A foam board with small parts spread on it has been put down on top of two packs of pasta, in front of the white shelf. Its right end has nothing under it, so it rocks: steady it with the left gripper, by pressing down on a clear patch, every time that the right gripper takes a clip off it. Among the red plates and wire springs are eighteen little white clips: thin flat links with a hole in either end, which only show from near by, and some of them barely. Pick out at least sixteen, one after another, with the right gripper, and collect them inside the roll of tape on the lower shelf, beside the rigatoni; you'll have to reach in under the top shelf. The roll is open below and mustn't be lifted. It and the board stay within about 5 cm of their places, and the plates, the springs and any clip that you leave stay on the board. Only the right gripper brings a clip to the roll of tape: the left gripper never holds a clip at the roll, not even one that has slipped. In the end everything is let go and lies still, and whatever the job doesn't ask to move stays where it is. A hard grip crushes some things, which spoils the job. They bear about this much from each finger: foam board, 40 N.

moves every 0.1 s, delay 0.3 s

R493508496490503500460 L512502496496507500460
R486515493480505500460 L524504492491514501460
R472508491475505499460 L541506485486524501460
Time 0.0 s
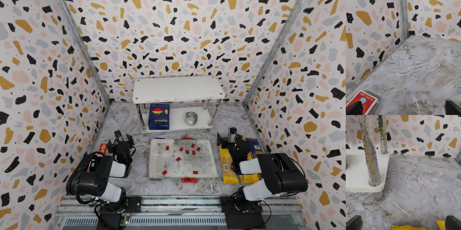C549 R583686379495523597600494506095 L416686367450522584587507549095

R465501491473506499463 L553510481481530502460
R460508488468506497472 L563520473475537503460
R459518484464506495490 L568530465469541504473
R458517483464506495500 L570534456467544505489
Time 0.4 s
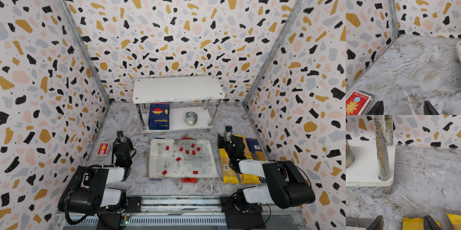C549 R575685379495536593600494508038 L424683365462524589593508537037

R458511483466506495500 L571531451467545505500
R459504484469505496500 L569525445469545504500
R459498486472504498500 L566521440471545504500
R465492494480503500500 L557516439474542503500
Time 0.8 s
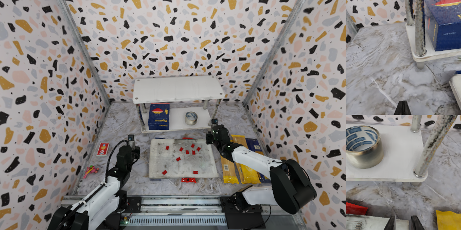C549 R555683378494560580599495511019 L444685357499542591599513495000

R469488500488502501500 L551512441477539503500
R484493498492502501500 L539506451482532502500
R493497496495501500500 L531502460486527501500
R500502495496501499500 L517500475491517500500
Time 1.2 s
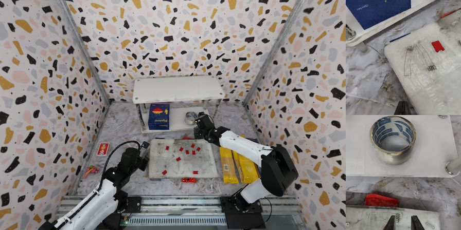C549 R538678379494576565599499512019 L466690339538565566584507445000

R500501497 L509498486495510500500
R499500499 L505495493499506499500
R498498500 L505492497500504499500
R497498500 L504491499501503498500
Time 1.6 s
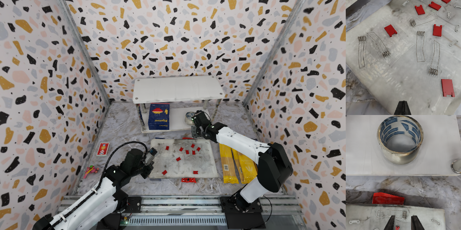C549 R537678378494578562599499511019 L473692330548572550571501430000

R497498500 L504491500501502498500
R498499500 L503492500
L502495500
L501497500
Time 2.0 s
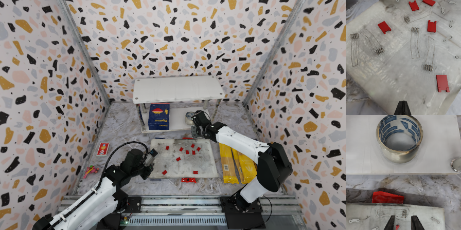C549 R537678378495579561599499511019 L473692329550573547569499428000

hold
hold
hold
hold
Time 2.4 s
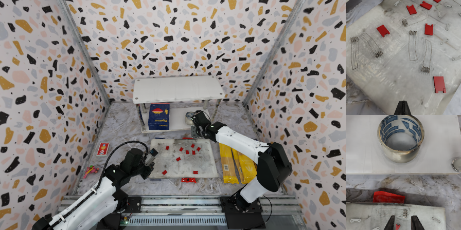C549 R536678378495579561599499511019 L474691329551572547569499427000

hold
R501511493492488493500 L500507501
R503522486483475486500 L500515501
R507530481477464482500 L500522501
R512533478474459480500 L499528500
R515534475473456481500 L499526500
R515532474473454483500 L500521501
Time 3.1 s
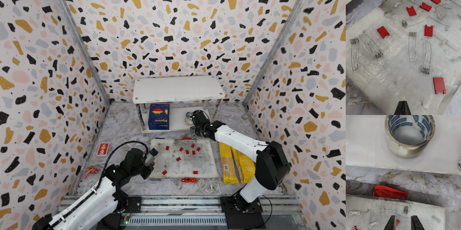C549 R535681377492585551596493527019 L474692329551572547568499427000

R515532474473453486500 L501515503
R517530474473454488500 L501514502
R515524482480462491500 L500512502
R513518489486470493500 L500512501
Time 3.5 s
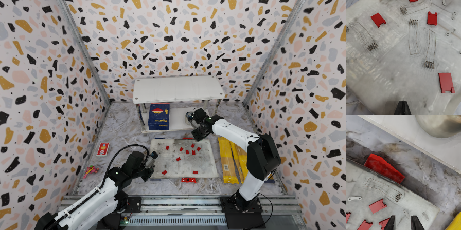C549 R540691373493596526576488564019 L474699328551573546568499427000

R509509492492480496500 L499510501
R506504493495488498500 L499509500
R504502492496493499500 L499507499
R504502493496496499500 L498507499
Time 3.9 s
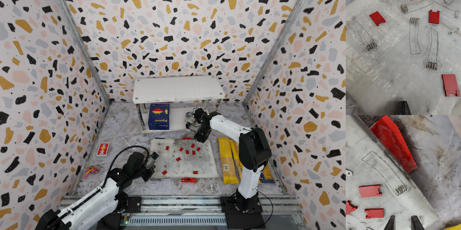C549 R543697371496599510554494584019 L474700329551572547568499427000

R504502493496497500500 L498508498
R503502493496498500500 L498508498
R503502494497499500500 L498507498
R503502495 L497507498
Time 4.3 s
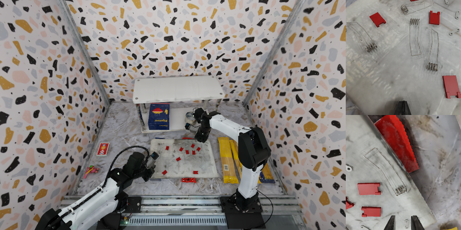C549 R543697371496599509548494587019 L475700329552571547568499427000

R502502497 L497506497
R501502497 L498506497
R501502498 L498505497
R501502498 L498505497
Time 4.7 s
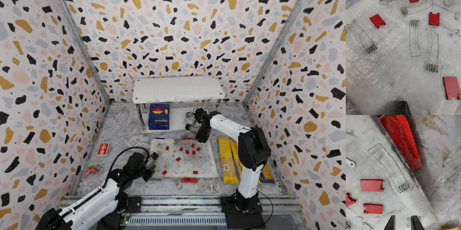C549 R544697370496600507547496588019 L475701329552570548568500427000

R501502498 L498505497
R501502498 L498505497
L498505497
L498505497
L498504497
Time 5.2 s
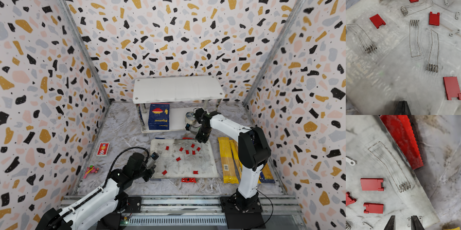C549 R544697370496600506547496588019 L475701329552570548568500427000

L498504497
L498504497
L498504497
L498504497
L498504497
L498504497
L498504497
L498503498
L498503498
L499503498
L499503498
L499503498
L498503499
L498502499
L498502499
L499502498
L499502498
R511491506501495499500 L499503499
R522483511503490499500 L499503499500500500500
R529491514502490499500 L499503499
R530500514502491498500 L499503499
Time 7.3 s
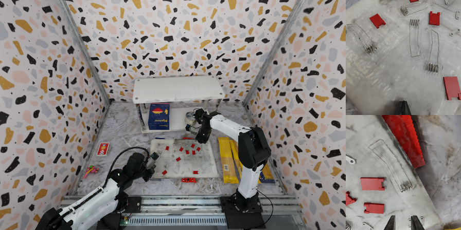C549 R544698370496600506547497588019 L475701329552570548568500427000

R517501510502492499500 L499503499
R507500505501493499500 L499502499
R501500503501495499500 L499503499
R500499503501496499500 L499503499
